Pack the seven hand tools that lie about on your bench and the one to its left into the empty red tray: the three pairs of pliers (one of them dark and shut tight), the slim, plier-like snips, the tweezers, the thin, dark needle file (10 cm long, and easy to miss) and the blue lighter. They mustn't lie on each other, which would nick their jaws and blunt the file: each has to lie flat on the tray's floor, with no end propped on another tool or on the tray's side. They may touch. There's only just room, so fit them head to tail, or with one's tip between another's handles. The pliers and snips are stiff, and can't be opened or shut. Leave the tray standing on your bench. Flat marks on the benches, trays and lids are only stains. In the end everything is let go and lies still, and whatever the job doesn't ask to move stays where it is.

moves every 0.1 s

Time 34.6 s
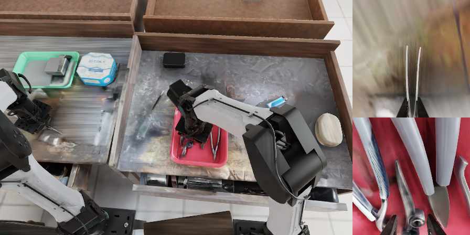C565 R512681312500600500589500455035 L383678323485599505538501593010

R499483502504500503500 L543440503500511500490
R498472503506500504500 L563434509503517502490
R498461503508500506500 L575438512505521503490
R506459505507502505500 L581454509504523502490
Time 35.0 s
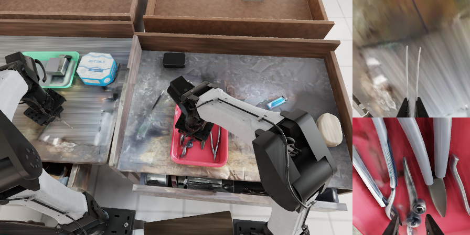C565 R512675313497600505589505455034 L403663325487599508556501583010

R513462506504504503500 L583468503502523501490
R535469514501510501500 L584478501501524501490
R553473524500515500500 L583480503502524501490
R570477531499519500500 L583480505504525501490
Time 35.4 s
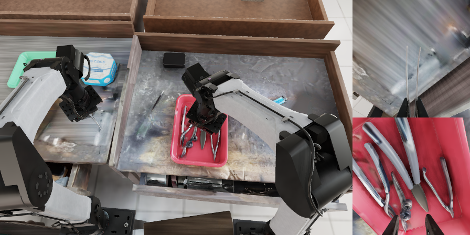C565 R523667318497600506583506444034 L433659325491599509579502561010

R575479532499520500500 L582481506505525501490
R576483532499518500507 L582482507506524501490
R575488531498516499507 L583482509506523500490
R575494531497514499508 L584482514507522500490
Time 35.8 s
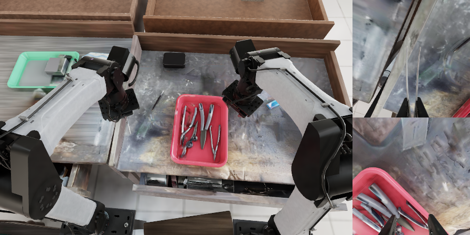C565 R549662330499600507566506425041 L461658324494599511594502533010

R576501531495513499500 L585485516506521499490
R577504529495512500505 L585489515505519499490
R577504529495511500500 L586489513505518499490
R570505526496509500500 L587491513505516499490
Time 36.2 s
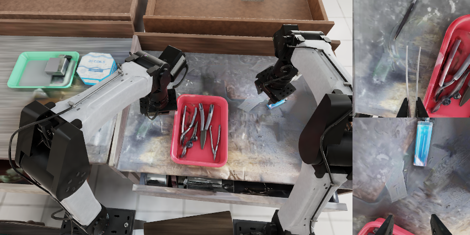C565 R576662341500600504550504414046 L489659326498599513600501508010

R563507523496508500500 L588492512505515499490
R542512513495504501500 L587497511505513499490
R525517505495501501500 L585500509505511499490
R509514498496498501500 L575509508504509499490
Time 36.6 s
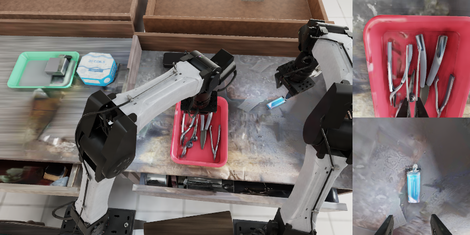C565 R590666347500600502543502410046 L519663328501599514599500489010

R503508497497497500500 L565515507504507499490
R502504499 L540518505504503500490
R502504499 L522516505504500499490
R502504499 L509504507505498499490
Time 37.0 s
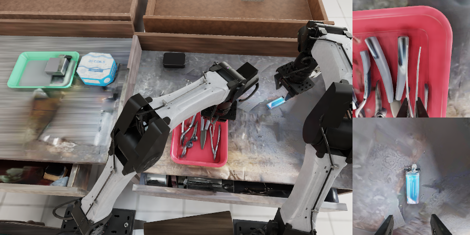C565 R590666347500600501544501410046 L530672326500599512599502483010

R502504499 L507495509506498498490
R502503499 L508492509506498497490
R502503499 L507492509505499498490
R502501500 L506492508505499498490
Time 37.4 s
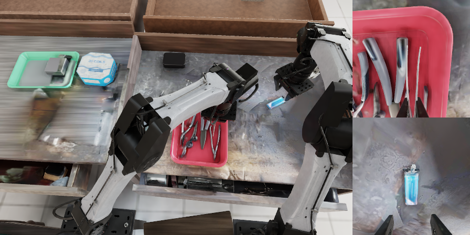C565 R590668346500600500545500411046 L531672326501599512599501483010

L506491508505499498490
L506491508505499498490
L506492507504499498490
L505492505503499498490
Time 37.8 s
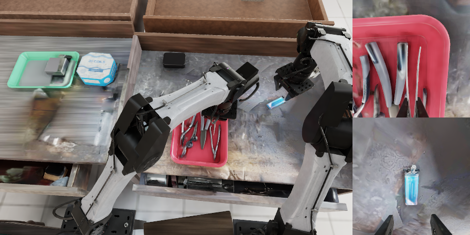C565 R590667346500600500546500411046 L532671328502599515599501484010

L503494503
L501498501
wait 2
R501512501 L503504498
R502525501 L505510497500499500490
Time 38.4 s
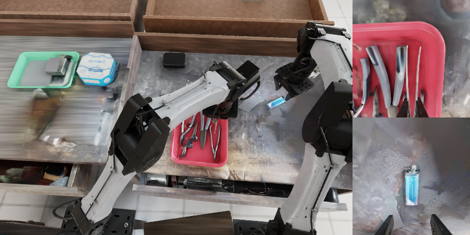C565 R590668347500600500546500411046 L532671329503599517599500485010

R502534501 L504514497
R502537500 L503517496
R502529503 L500518495
R503522504 L497520495498500503490
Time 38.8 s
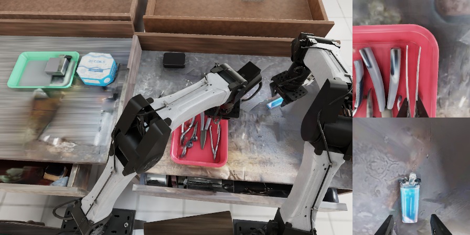C565 R590677346500600498546498411046 L534671329504598519599498486010

R503518504503500500500 L496521496498500503490
R502515502 L496520496498500503490
R501513501 L496520495498500503490
R501511500 L497519495498500503490
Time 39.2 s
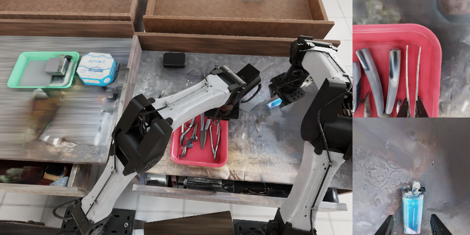C565 R591680347500600500546500411046 L534674329504598519599498487010

R501510499 L496520495498501503490
R500509498 L497521495498501503490
R500507498 L496521494497501503490
R500507498 L496520495497501503490
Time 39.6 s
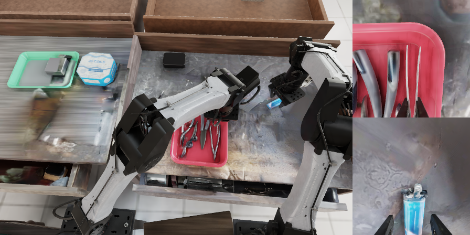C565 R591681347501600501546500411046 L534676330504598519599498487010

R500507498 L496519494498501503490
R500507497 L496519494498501503490
R500506498500500501466 L496518494497501503490
R500503499500500501466 L497515495498501502490
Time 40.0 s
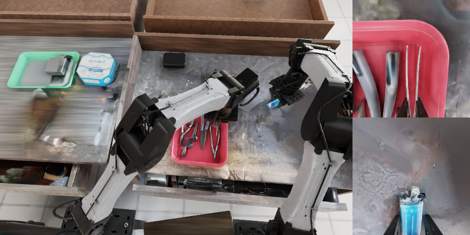C565 R591683346500600500546500411027 L534678329504598519599499487010

R500500501500500500481 L497514495498501502490
R499500501500500500491 L496513494498501502490
R499500501500500500491 L496512494497501503490
R499499501500500500491 L496511494497501503490
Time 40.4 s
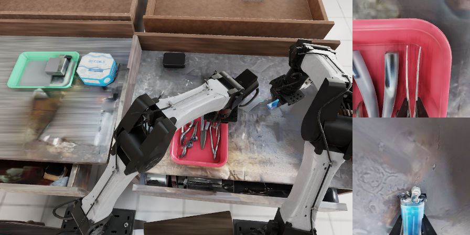C565 R591683346500600500546500411022 L534679329504598519599499487010

L497509495498501502490
L497507495
L498505496
L500501498
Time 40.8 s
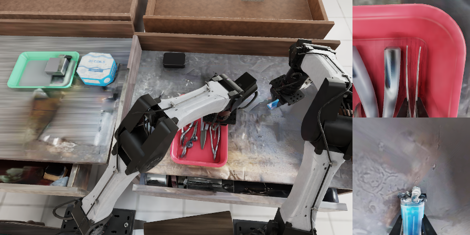C565 R591683346500600500546500411022 L533681328502598517599501486010

hold
hold
hold
hold
L500500500500500500514
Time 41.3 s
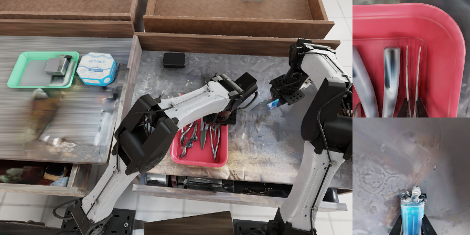C565 R591683347500600500546500411022 L533681328502598517599501486011

L500500500500500500505
hold
hold
hold
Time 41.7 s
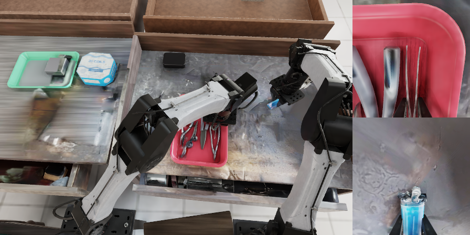C565 R591683347500600500546500411022 L533681328502598517599501486015

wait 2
L501491501501500499500
L502483501502500497500
R499488499 L502472502503500496500
R498476499 L503461502504500494500
R485460490501489500490 L496452505504499494500
R471447480501478500490 L490445507504498495500
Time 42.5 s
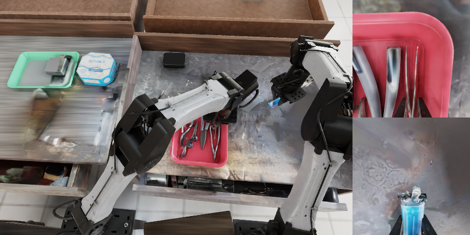C565 R590679345500600498548499413022 L533677328504598519599499486015

R451447466501461500490 L467448515501501497500
R438450459502448500490 L446455524498504499500
R436465455502439500490 L425465533494511501500
R439479457501435500490 L414474534491517503500
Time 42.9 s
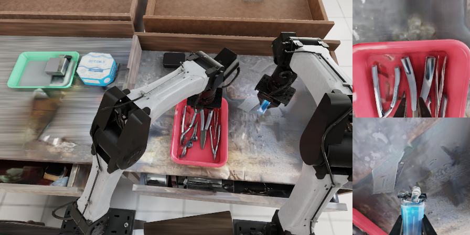C565 R570666333500600498584499446022 L517667338504599516599498484015

R445488460501434500490 L414483529490524504506
R447492464503433501490 L417488524489528505506
R449492467504432501490 L427490520490527504508
R449492469505432502490 L434492520492523503505
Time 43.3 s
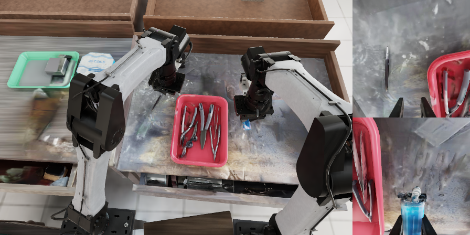C565 R552665319501600495600500510022 L489665349500600507594502467023

R449494471505432502490 L456503513493518502506
R449496470505432503490 L472514505493514501500
R448499467504432503490 L489512499495510500500
R447500466504433503490 L499504497497507499500
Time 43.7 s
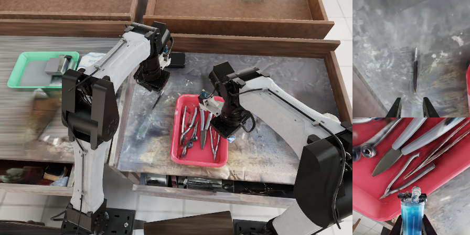C565 R535665308502600496571502571022 L479668352498600502590503457027

R449505468504438503490 L501499497498504498500
R452509470504443503490 L501499497499502498500
R468514481504459503490 L501499497
R482516491504472503490 L501499498
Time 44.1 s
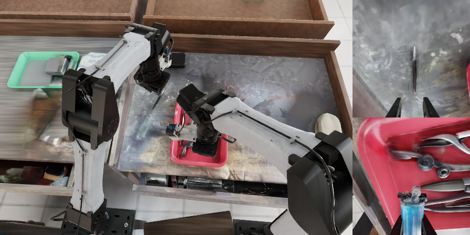C565 R520669298502600497524502597022 L479669352498600501589502454027

R493511499504485503490 L501497499
R497506502503492503490 L501496500
R498502502503495502490 L501497500
R499501500502497502490 L500497500
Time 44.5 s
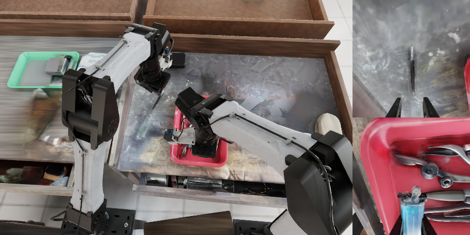C565 R519671299501600500516500599022 L480669351499600500589500454027

L500497500
R501501498 L500497500
L500497500
R499497500 L500497500
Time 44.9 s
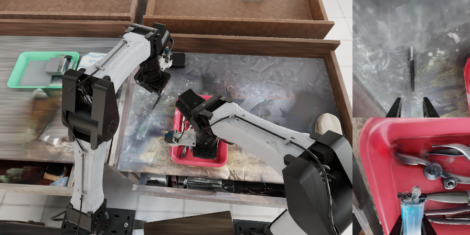C565 R520672298501600499515500599022 L480669351500600500589500454027

R499496501 L500497500
R499496501 L500497500
R499498500 L500497500
L499497500
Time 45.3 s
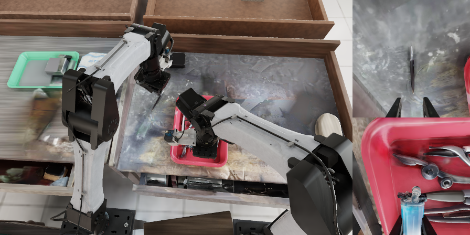C565 R519671299500600501514499599022 L480669351500600500589500454027

L499497500
L500497500
R499503497499498500490 L500510499500498500500
R497506495499496500490 L500523499500496501500
R497508495500495500490 L500533499500496501500
R496509496500495500490 L501535503501497500500
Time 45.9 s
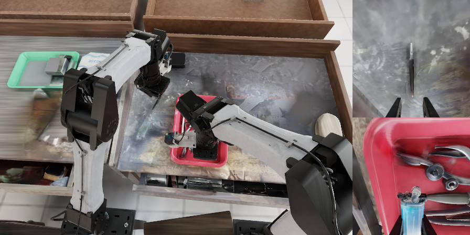C565 R520673298500600500512500599022 L479674349499600498589500455027

R496507498500496500490 L501526507502497500500
R496508500 L502524509503498500500
R497511500 L501524507
R498514499 L500525504
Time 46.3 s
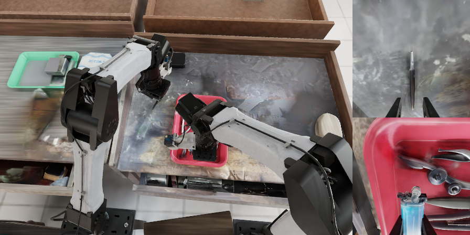C565 R519674298499600501510499599022 L479678350500600501590500455027

R498514499 L500522503
R498514499 L500518503
R498514499 L500518502
R498516498 L499518501498498501500
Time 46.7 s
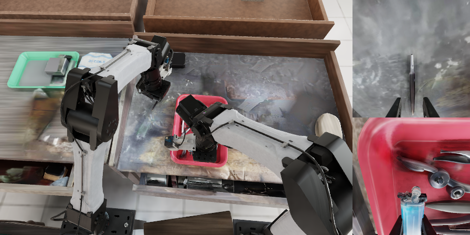C565 R519676298499600502510498599022 L479679351500600502590501456027

R498516498 L499517500498498501500
R498515498 L498517500498498501500
R499515498 L499517500497498501500
R499514499 L499516499497498502472
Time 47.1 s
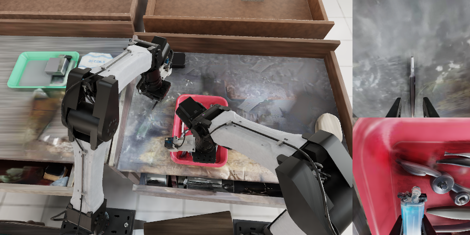C565 R519679298499600502510498599022 L479681351500600501590500456019

R499513498 L499513499498499501472
R499512498 L499505501499499501489
R499510498 L499504501500500500494
R499509498 L500503501500500500494
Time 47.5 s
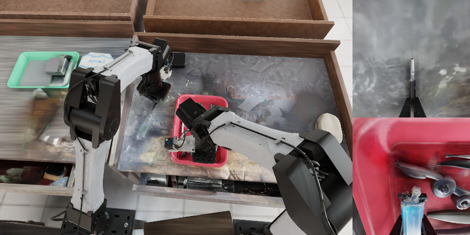C565 R519680298498600503510498599022 L479682350500600500590500457006

R500509497 L500503500500500500494
R500508497 L500503500
R500508497 L500503500
R500507497 L500503500
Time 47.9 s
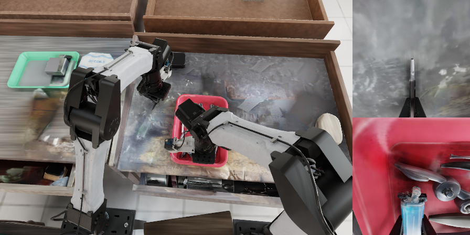C565 R519681297499600501510499600022 L479682350500600500590500457006

R500504498 L500503500
L500503500
L500503500
L500503500
L500503500
L500503500
L500503500
L500503500
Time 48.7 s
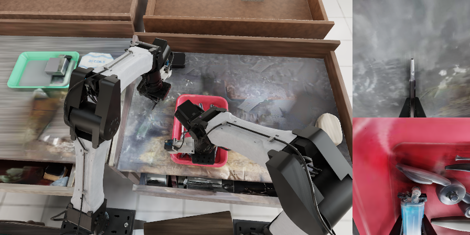C565 R519682297500600501509499600022 L479682351500600500590500457006

R500500500500500500514 L501489499
R500500500500500500507 L501475499
R499491501502500502500 L513453492499497500494
R498483503504500503500 L525430486500493500494
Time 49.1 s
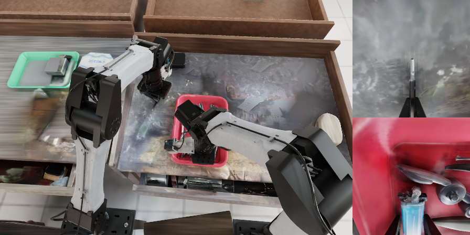C565 R519682297500600501509499600029 L481679351500600500591500459006

R497472503507500506500 L548431471500491500494
R497461504509500507500 L563442457500489500494
R499456503507500506500 L563466449498489500494
R501457501504500503500 L557479453499489500494
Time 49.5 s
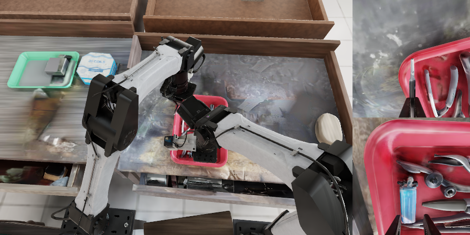C565 R518673298495600508509493599029 L503672339499600499593501462006

R507450500501502503500 L533488472501488499494
R513439501501505504500 L513496487502488499494
R531431500501511507516 L498495497502490499494
R547430499500516508516 L496488501502493498494
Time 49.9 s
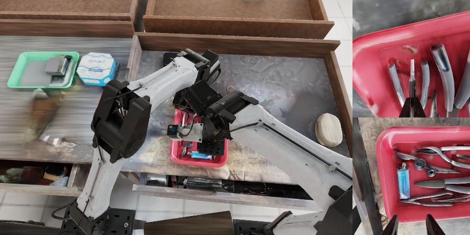C565 R523657300490599510516491598040 L509676333498600498595501470006

R564443495499521508526 L498481503503496498494
R570455492498524509517 L498479503503498498494
R573469490499527510526 L497479501
R573476490501529511517 L496479501
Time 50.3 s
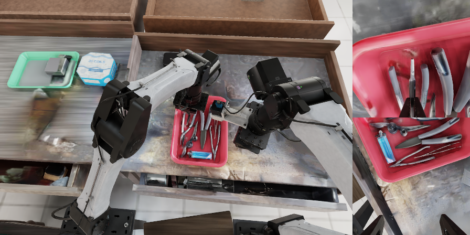C565 R547644301485598515546493588073 L510676334499600499596501472006

R572485491502531511526 L496480500
R571491491503532511517 L497480500
R570495494505532511509 L498482500
R569495496507532510500 L500487500
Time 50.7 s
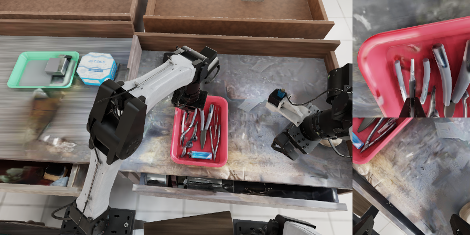C565 R574642298484596523578498562094 L509672334500600500596500472006

R561494499508527507500 L500494501
R555495503508524505500
R540498506507516503500 L501501502
R531498508507511502500 L501501502
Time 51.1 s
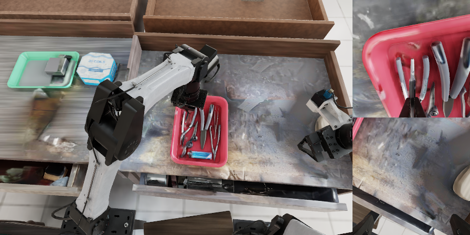C565 R591644296485594530592502539094 L509671334500600500596500472006

R518494508507506500500 L501502502
R509492507506503499500 L501503501
R504492506505501499500 L501503501
R503492505504501499500 L501502501
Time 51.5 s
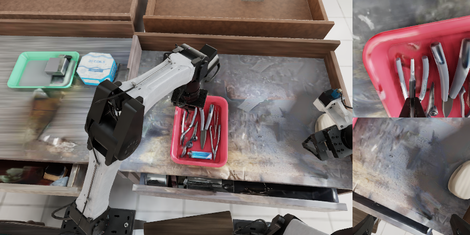C565 R594644297486594532593502536094 L509671334500600500596500472006

R503492505504501499500 L501503501
R503492504503501499500 L500503501
R503492504503501499500 L500503500
R503493503 L500503500
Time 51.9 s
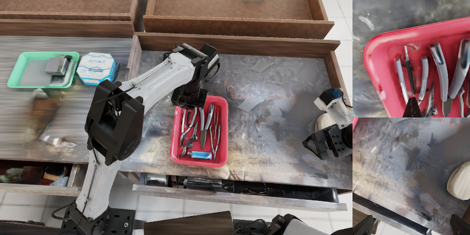C565 R594643297486593534593501536094 L509670334500600501596500472000

R500500500500500500500 L500500500
R500500500
hold
hold
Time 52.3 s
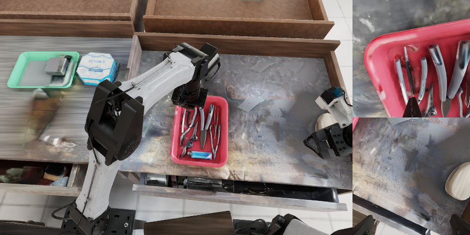C565 R595643298487593534593500536094 L509670334501600501596500472000

L499502498
L499502498
L499502498
L499502499
L499502499
hold
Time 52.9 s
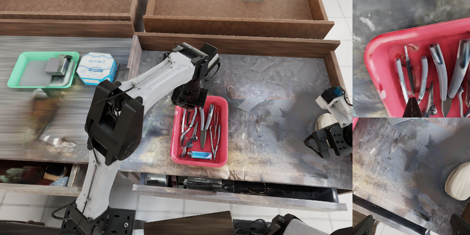C565 R595643298487593534593500536094 L509670334500600501596500472000

hold
hold
hold
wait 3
L500506501500495500514
